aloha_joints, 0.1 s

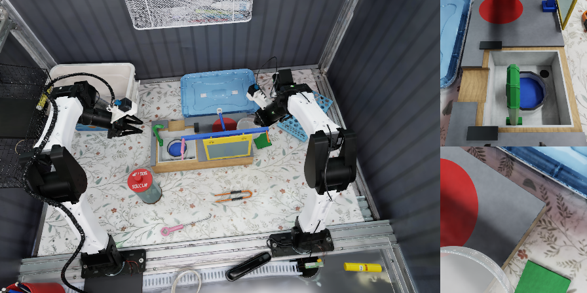R joints 3 108 86 -51 -23 -25, 418 -217 115, 24 41 -88, 56 -80 -22, 5. L joints 4 120 109 -85 55 97, 397 192 186, -1 -81 -58, -100 1 0, 30. Camera -91 -49 923, 46 -3 -89, -10 -99 -2
[0.066, 2.096, 1.902, -1.480, 0.954, 1.699, 0.32, 0.053, 1.885, 1.508, -0.892, -0.409, -0.443, 0.05]

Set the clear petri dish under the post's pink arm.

[0.066, 2.096, 1.902, -1.480, 0.954, 1.699, 0.32, -0.072, 1.784, 1.395, -0.941, -0.510, -0.443, 0.00]
